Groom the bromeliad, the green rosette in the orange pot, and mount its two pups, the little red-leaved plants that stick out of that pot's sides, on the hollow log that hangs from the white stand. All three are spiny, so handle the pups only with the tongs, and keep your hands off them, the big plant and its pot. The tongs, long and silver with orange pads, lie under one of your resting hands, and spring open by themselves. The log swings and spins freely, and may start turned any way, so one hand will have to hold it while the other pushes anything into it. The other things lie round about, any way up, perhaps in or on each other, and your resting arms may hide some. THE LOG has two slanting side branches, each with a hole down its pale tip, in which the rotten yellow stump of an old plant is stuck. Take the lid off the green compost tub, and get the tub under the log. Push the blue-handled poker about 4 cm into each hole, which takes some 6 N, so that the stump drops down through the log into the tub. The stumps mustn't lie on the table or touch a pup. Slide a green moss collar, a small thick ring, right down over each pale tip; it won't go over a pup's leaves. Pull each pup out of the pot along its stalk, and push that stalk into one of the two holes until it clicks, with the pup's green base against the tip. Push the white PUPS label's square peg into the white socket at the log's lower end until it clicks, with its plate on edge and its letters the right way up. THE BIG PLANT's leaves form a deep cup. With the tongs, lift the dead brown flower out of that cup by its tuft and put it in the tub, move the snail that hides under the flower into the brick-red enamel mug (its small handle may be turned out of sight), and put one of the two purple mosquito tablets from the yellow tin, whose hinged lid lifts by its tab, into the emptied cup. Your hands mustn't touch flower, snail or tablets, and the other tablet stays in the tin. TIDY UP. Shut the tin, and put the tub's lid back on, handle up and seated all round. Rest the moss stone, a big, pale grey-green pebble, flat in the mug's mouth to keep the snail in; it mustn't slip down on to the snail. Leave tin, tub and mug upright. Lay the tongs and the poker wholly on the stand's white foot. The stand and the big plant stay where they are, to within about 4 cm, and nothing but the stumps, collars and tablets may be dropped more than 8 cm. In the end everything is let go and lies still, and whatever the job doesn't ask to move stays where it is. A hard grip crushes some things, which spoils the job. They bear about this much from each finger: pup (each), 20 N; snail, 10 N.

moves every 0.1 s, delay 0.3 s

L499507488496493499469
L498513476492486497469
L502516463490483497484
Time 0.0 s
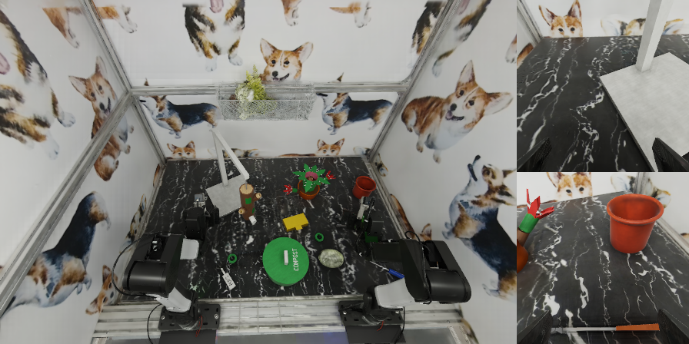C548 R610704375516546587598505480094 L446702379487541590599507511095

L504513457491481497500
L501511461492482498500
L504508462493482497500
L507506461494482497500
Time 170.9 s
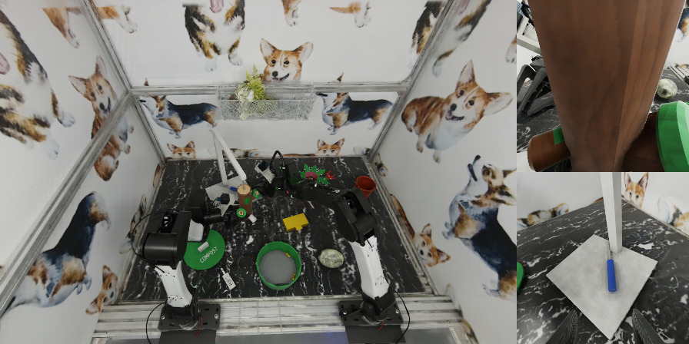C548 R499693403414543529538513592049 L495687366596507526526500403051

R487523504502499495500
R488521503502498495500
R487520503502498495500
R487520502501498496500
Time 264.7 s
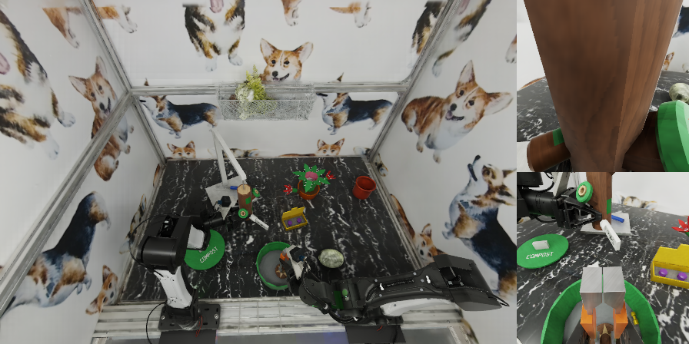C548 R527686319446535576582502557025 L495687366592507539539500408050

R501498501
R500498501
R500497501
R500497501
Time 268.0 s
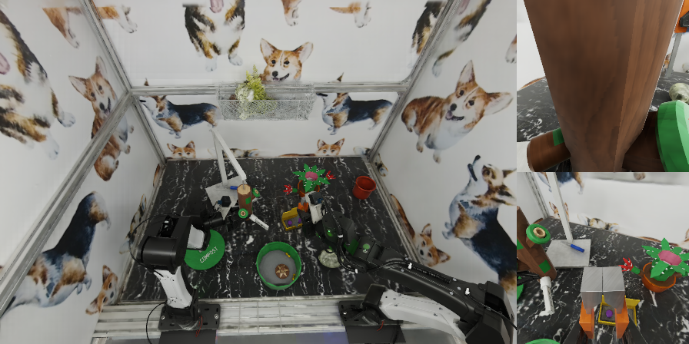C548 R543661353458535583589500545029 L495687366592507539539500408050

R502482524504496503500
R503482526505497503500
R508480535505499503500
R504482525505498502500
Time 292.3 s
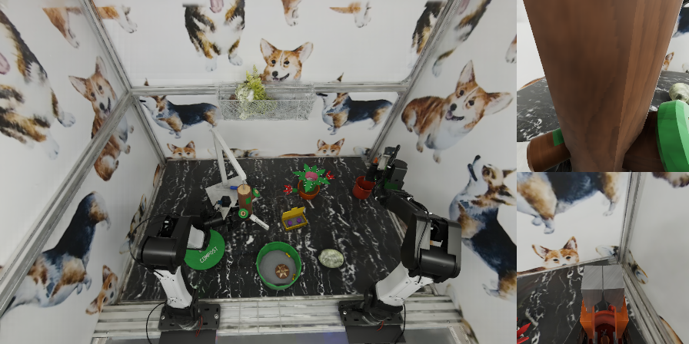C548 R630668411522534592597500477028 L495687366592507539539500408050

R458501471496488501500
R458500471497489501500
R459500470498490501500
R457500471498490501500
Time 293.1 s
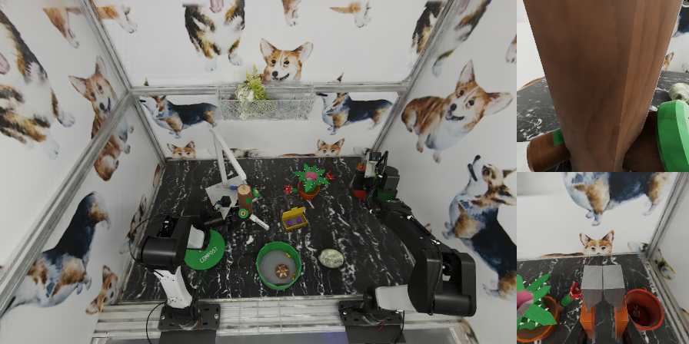C548 R606662396503535594600499497028 L495687366592507539539500408050

R463507475499495501500
R464508476499495501500
R464509476499495502500
R465509477499495502500
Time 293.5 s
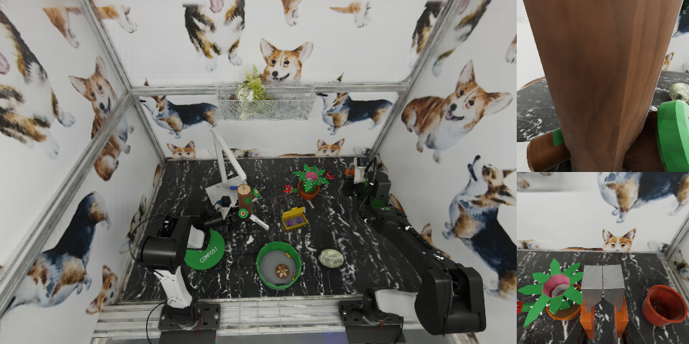C548 R592661390493535593600499508028 L495687366592507539539500408050

R464510477499495502500
R464511478499495502500
R464511478499495502500
R477508484
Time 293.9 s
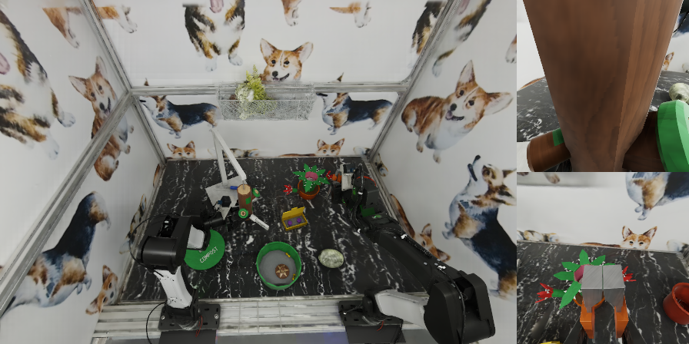C548 R578663383485535592599499516028 L495687366592507539539500408050

R478506484500498502500
R479506485500498502500
R475507484500496502500
R478507486500496502500
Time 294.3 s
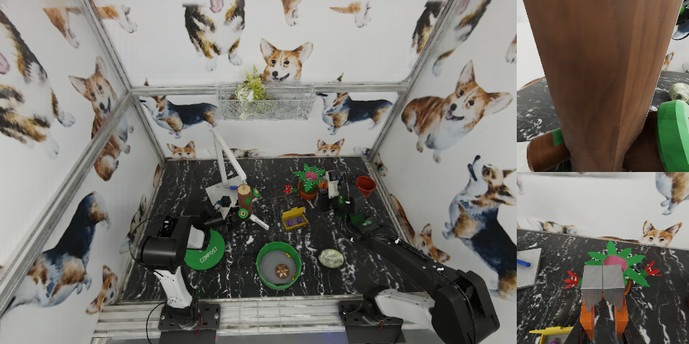C548 R566666378478537590597499524028 L495687366592507539539500408050

R486506490
R488505492500499502500
R490506493
R490507493500499501500
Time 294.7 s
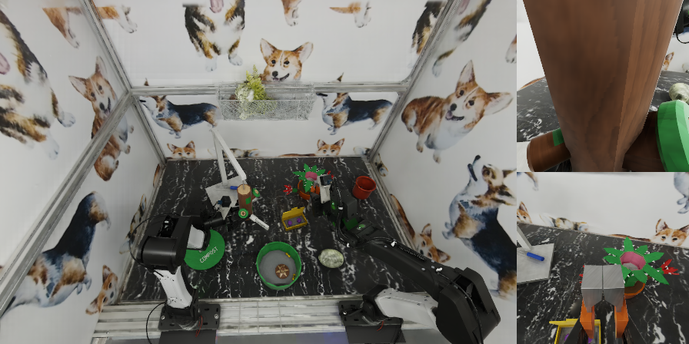C548 R558668374473538588596499530028 L495687366592507539539500408050

R491507494
R492507494500499501500
R492507494
R493507494499499501500
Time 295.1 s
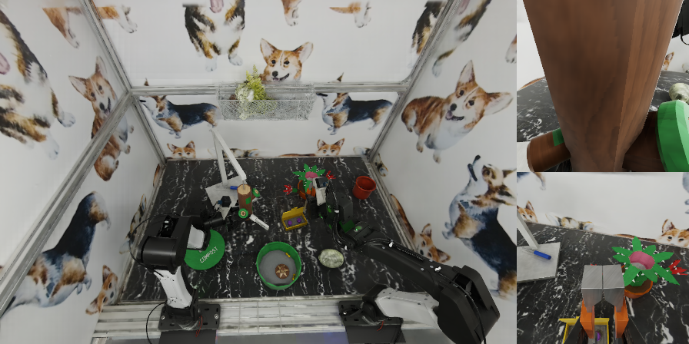C548 R554668372471538588595499531028 L495687366592507539539500408050

R494507494
R497506496
R498506497
R499505497
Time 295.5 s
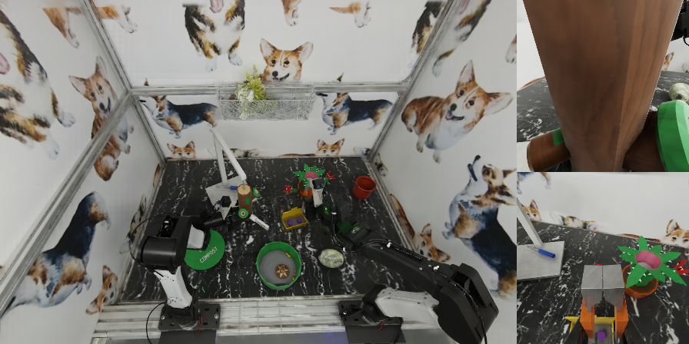C548 R552668371470538587594499533028 L495687366592507539539500408050

R499505497
R500504497
R500504497
R500504497
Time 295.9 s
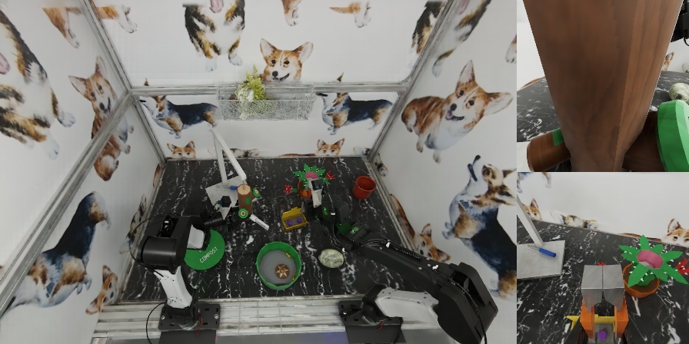C548 R551669371470538587594499533028 L495687366592507539539500408050

R500502498
hold
R500498500
hold
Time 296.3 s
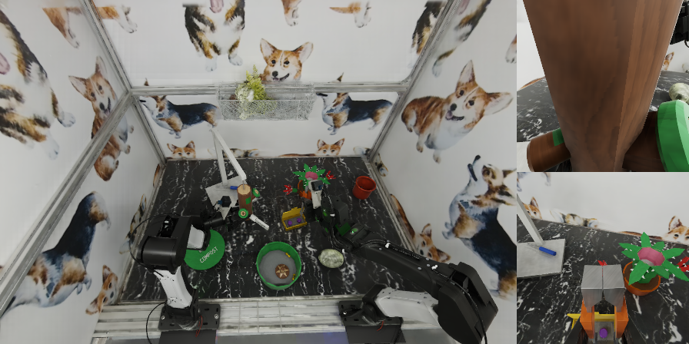C548 R551670370470539587594500533028 L495687366592507539539500408050

hold
hold
R496500506502499502500
R492501512503499503500
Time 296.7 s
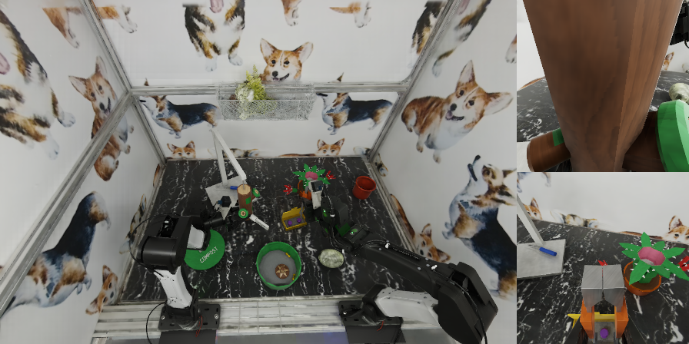C548 R551670370470539587594500533028 L495687366592507539539500408050

R492508514503499503500
R493515514
R496517509
R497516506
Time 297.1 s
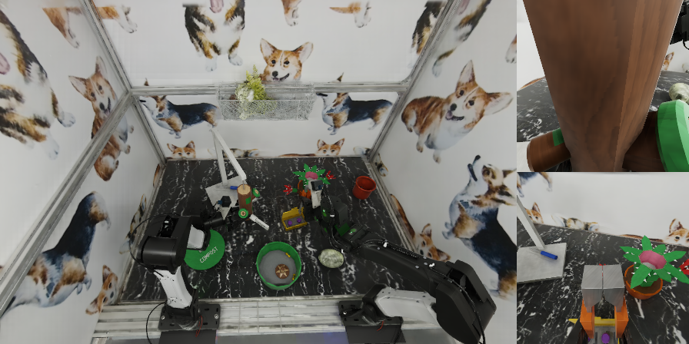C548 R550670372469536588594501533028 L495687366592507539539500408050

R498515505
R499515504
R499516504
R499517504
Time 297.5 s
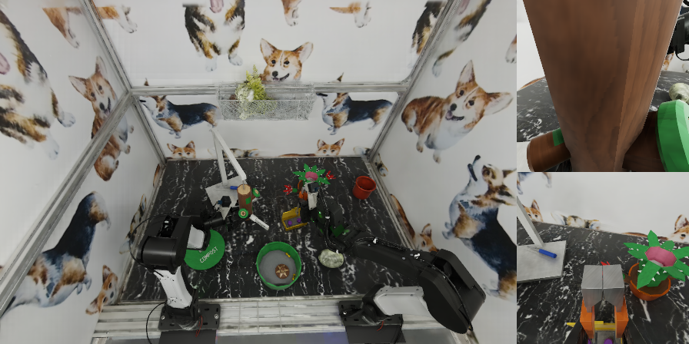C548 R548676373468536588594502533028 L495687366592507539539500408050

R499518504
R499518504
R500517503500499500500
R500516503
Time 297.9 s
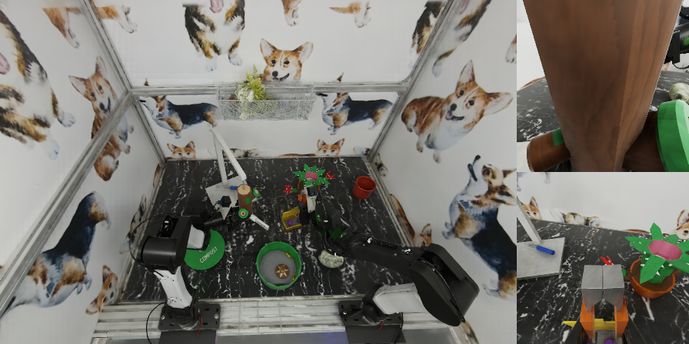C548 R548681373468535588594502533028 L495687366592507539539500408050

R500514502499499500500
R500513502
R500511502
R501512502499499499500
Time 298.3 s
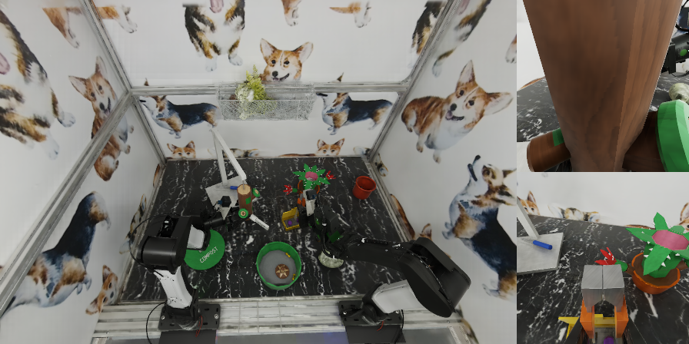C548 R548686373468536588594502533028 L495687366592507539539500408050

R501513502
R501514502498499498500
R501511502
R501508502
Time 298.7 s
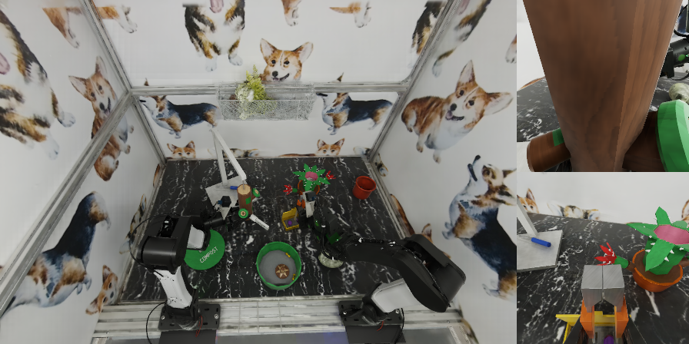C548 R548689373468536588594502533028 L495687366592507539539500408050

R501507501
R501507501
R501507501
R501507501
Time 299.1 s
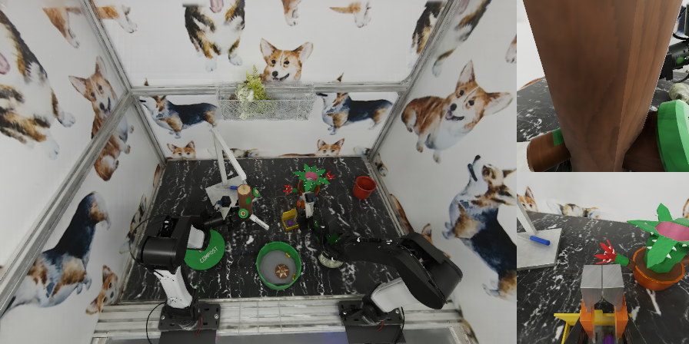C548 R548690374468536588594502533028 L495687366592507539539500408050

R501507500
R500506499
R499505498
R500502499
hold
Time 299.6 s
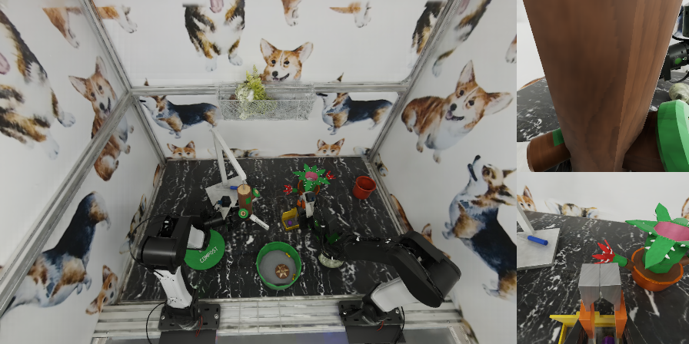C548 R549691374469536588594501533028 L495687366592507539539500408050

hold
hold
hold
hold
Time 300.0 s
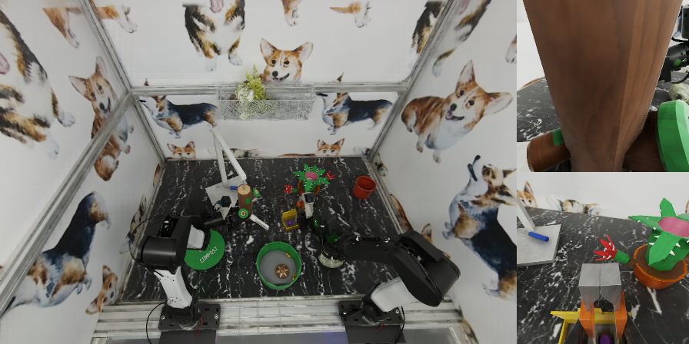C548 R548692374468538587594501534028 L495687366592507539539500408050

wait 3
R500498501
R500498500500501501494
R500498500500501501494
R501498501
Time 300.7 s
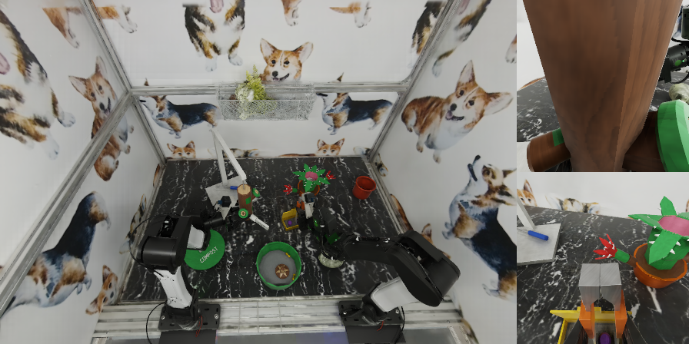C548 R549692374468538587594501534028 L495687366592507539539500408050

R501498501
R501498501
R500498500501500500507
R501498501
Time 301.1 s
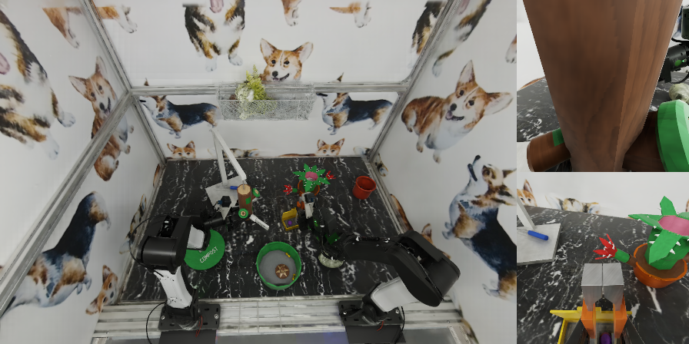C548 R549692374468538587594501534025 L495687366592507539539500408050

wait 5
R500494499499500499500
R501490498497500498500
R501482498497500498500
R500476499
R499470501500500501500
R498466502502500502500
R498476502
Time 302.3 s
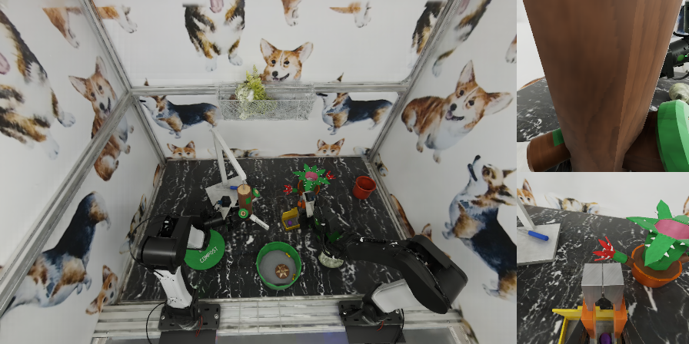C548 R549689373469539586594501534025 L495687366592507539539500408050

R498487502
R499498501
hold
hold
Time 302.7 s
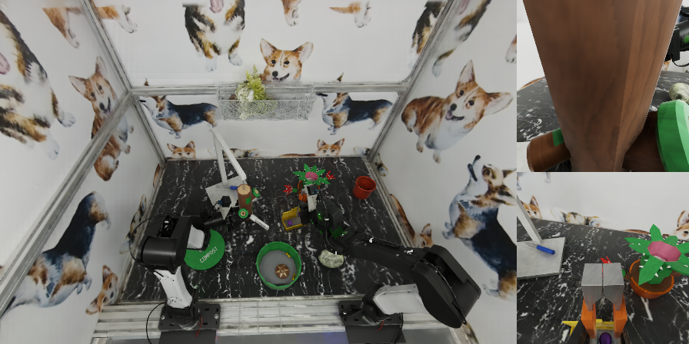C548 R549679374468536588594502534025 L495687366592507539539500408050

R499498501
R498497502
R498497502
R499498501
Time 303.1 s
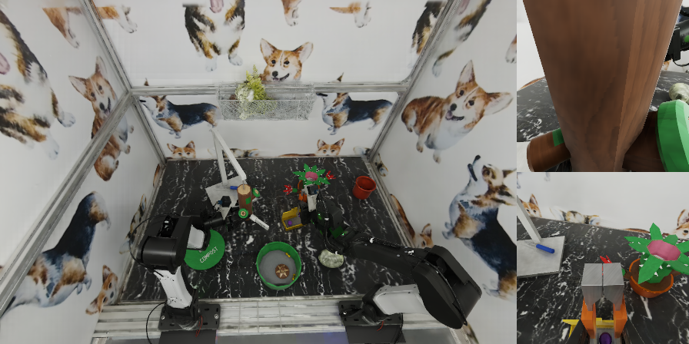C548 R549680373468537587594501534025 L495687366592507539539500408050

hold
hold
hold
R508499492496507498500
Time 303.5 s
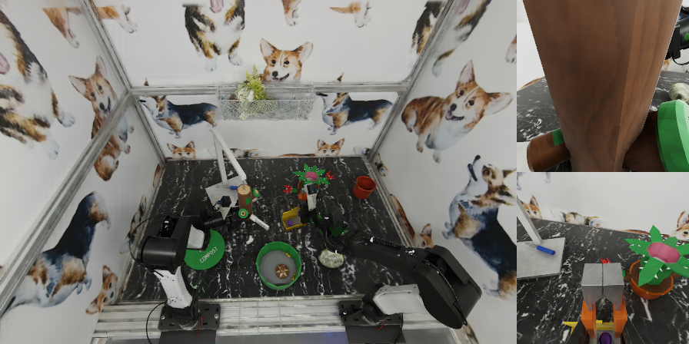C548 R549678374468537587594501534025 L495687366592507539539500408050

R517497484493513495500
R519482482495516496500
R517467484499516498500
R517465495501518499500
R518469504500519498500
R519472519500521498500
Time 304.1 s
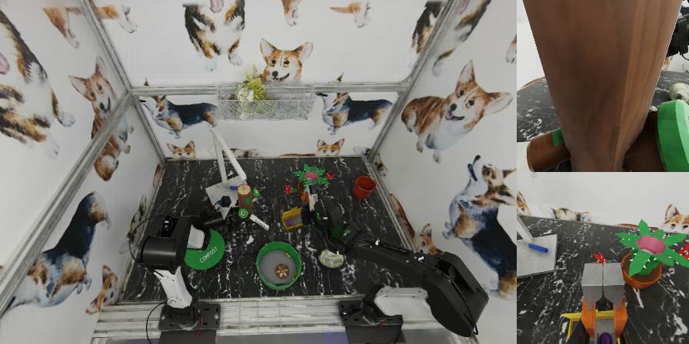C548 R551675371477541588597501525025 L495687366592507539539500408050

R518472530500523498500
R516481537499522497500
R518487539499521497500
R518492533499518497500
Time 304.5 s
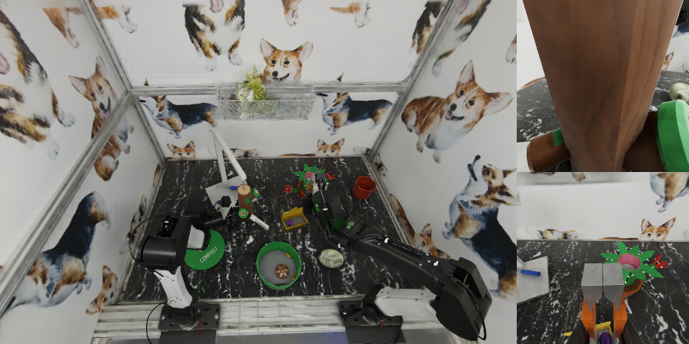C548 R554660374491537593600503508025 L495687366592507539539500408050

R517495534500517497500
R516495536500517497500
R516495537500516497500
R518498536500516497500
